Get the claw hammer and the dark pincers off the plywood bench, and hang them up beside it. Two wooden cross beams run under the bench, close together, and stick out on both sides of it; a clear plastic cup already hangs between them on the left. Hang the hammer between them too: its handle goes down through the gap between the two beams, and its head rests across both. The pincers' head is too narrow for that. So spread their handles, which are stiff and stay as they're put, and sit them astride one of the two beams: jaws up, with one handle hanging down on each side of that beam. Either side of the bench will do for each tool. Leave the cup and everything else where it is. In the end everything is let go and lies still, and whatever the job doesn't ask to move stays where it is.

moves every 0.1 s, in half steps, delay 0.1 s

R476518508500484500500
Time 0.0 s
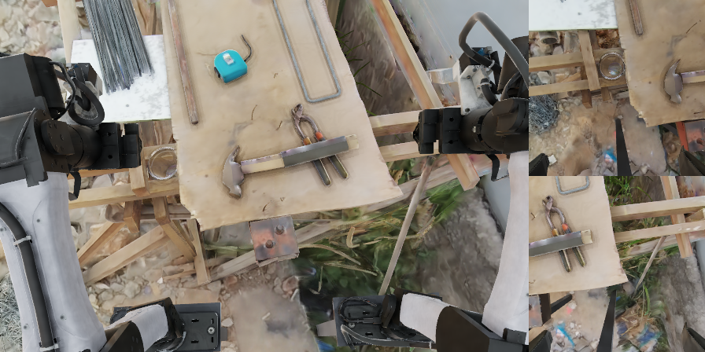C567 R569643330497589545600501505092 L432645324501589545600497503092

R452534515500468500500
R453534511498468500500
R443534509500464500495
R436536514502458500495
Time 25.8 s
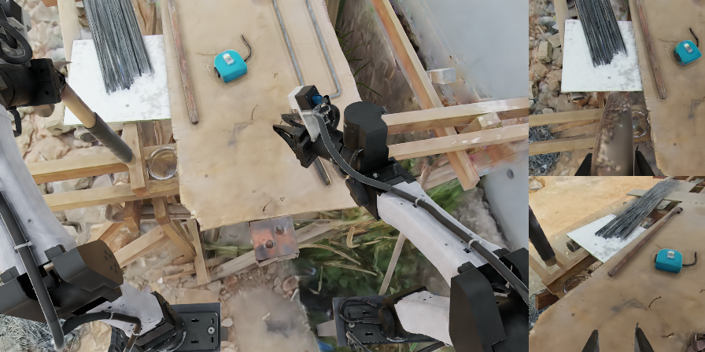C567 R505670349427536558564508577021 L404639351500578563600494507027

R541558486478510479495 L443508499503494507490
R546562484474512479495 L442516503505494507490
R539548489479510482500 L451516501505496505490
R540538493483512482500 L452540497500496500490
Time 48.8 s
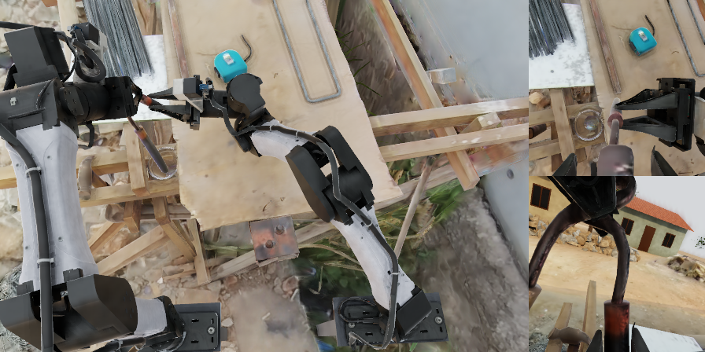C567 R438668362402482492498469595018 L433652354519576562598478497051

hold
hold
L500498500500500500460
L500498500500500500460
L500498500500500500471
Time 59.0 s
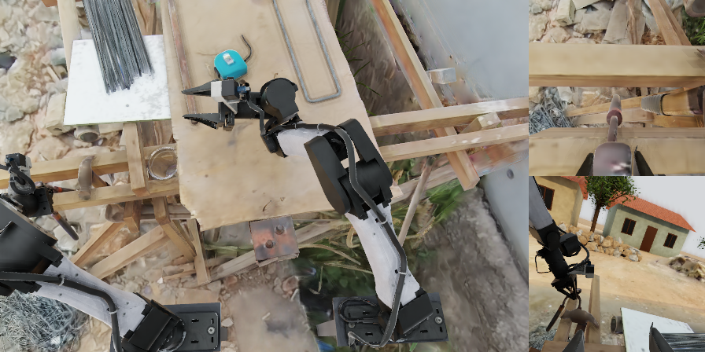C567 R455671363402482491497469595044 L361733333495583555598495517049

L487468516509502508500
L482456521513502509500
L482458519511502508500
L486430510511502508500
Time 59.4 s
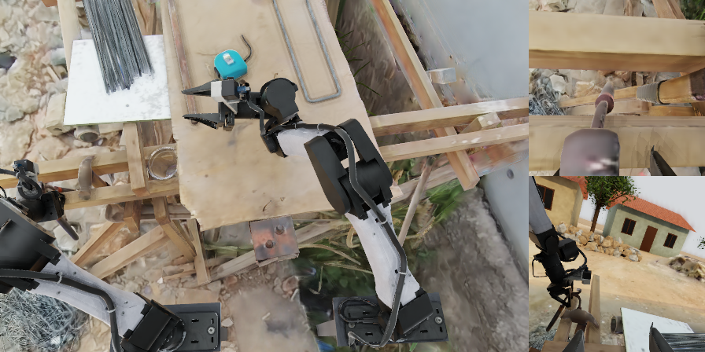C567 R455671363402482491497469595044 L361734332495584554598495517049

L491402496511502508500
L490384486511502508500
L492386476509500506500
L495398473507500503500
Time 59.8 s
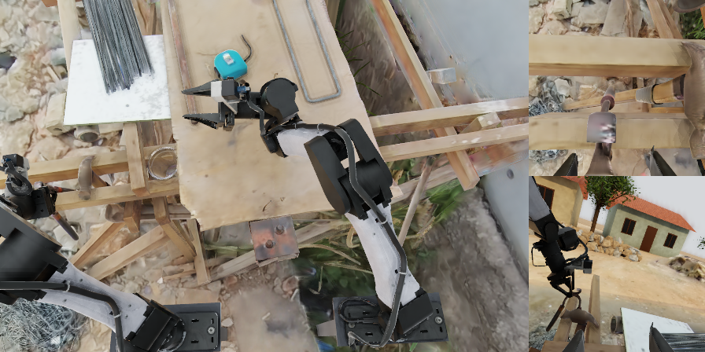C567 R455671363402482491497469595044 L361720330493583556598496517049

L497400475507502503500
L490424488507502505500
L486446499509502508500
L489472504507502505500
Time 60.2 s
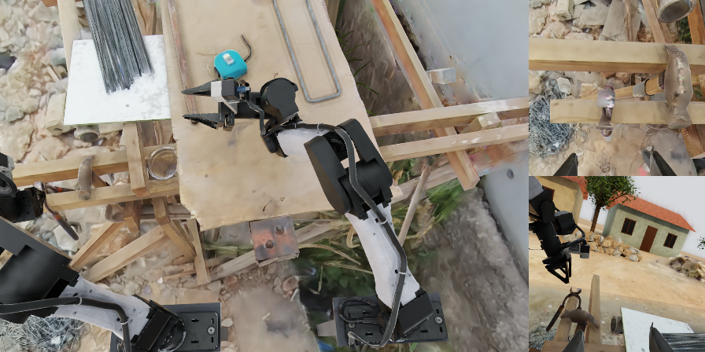C567 R455671363402482491497469595044 L362710326493582557598497517049

L493482503
L493482503
L493482503
L493482503
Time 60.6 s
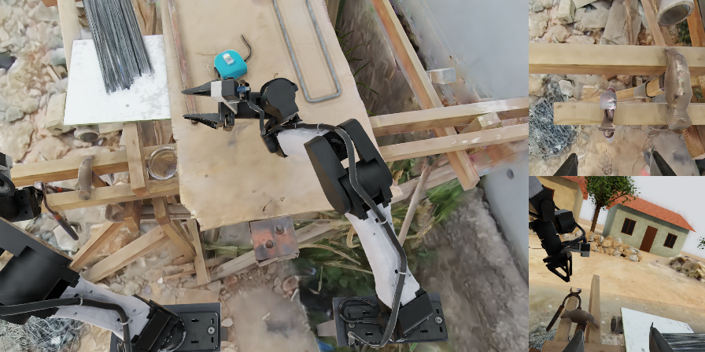C567 R455671363402482491497469595044 L361710326493582557599497517049

L495484503
L495488503
L498494502
hold
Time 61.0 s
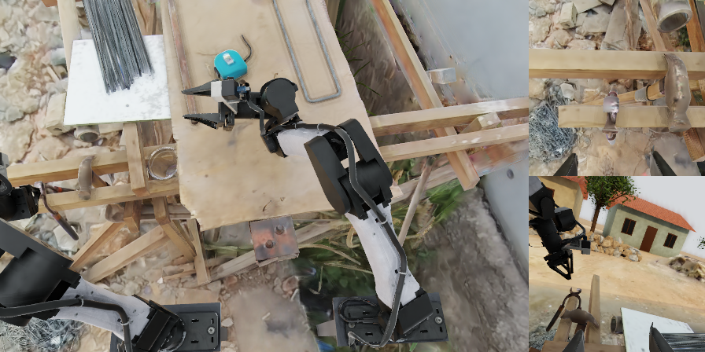C567 R455671363402482491497469595044 L361707327492580559599498516049

hold
hold
hold
hold
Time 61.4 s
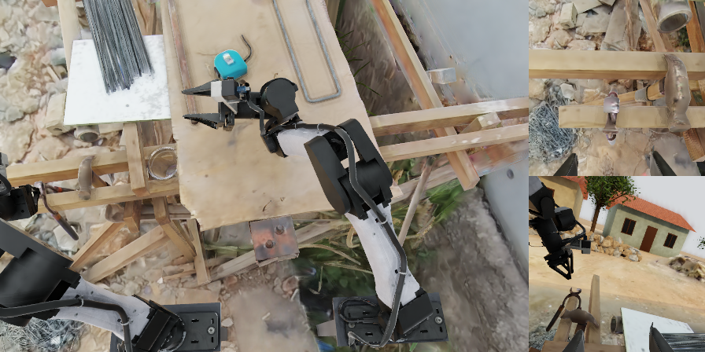C567 R455671363402482491497469595044 L361707327492580559599497516049

hold
hold
hold
hold
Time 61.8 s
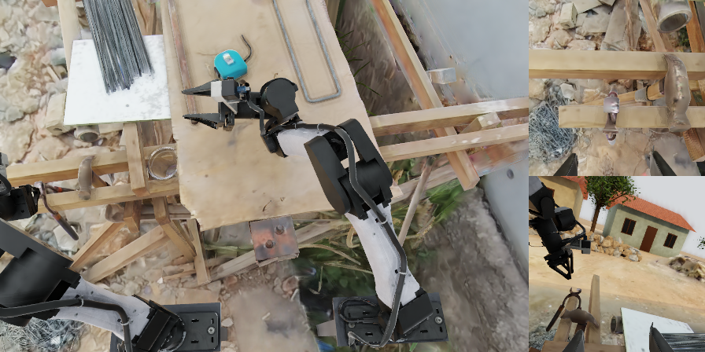C567 R455671363402482491497469595044 L361707327492580559599497516049

hold
hold
hold
hold
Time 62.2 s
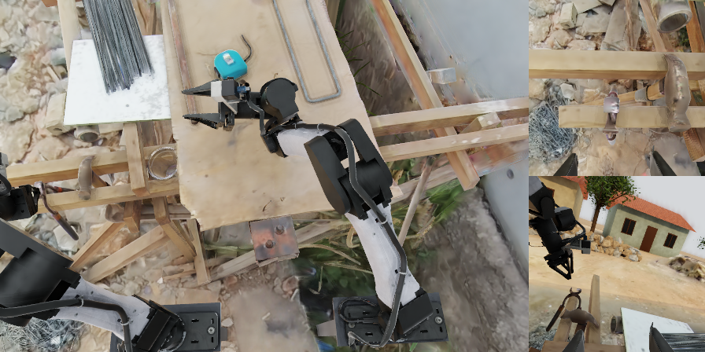C567 R455671363402482491497469595044 L361707327492580559599497516049

done
